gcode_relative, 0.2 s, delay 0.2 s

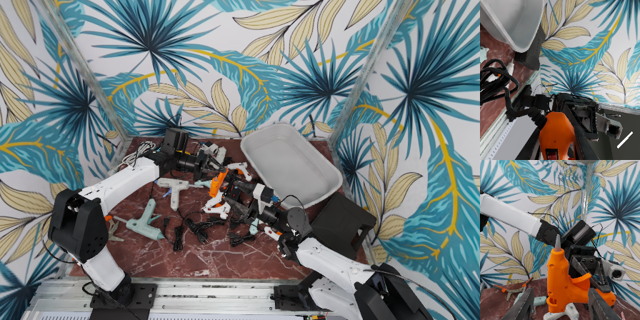R 230 -50 309, 40 86 30, 90 -44 6, 53. L 326 -11 268, -17 -96 -20, 4 -21 98, 28. Camera -65 -66 832, 62 -1 -78, 1 -100 1

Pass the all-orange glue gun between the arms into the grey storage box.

T1 G91 G1 X0.1 Y-0.1 Z-0.4 A0.0 B-0.1 C0.0 S53.3
T2 G91 G1 X0.8 Y-0.4 Z-0.5 A0.0 B0.2 C-0.2 S0.0
